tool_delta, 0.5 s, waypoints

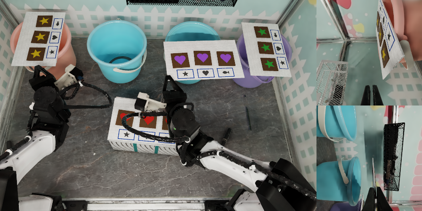R 61 620 373, -15 -2 99, 2 -100 -2, 3. L -357 646 414, -52 1 85, -1 100 -2, 0. Camera 873, 4 91 42, 100 -5 0

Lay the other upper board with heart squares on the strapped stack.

R673484393502491500497 L500500500
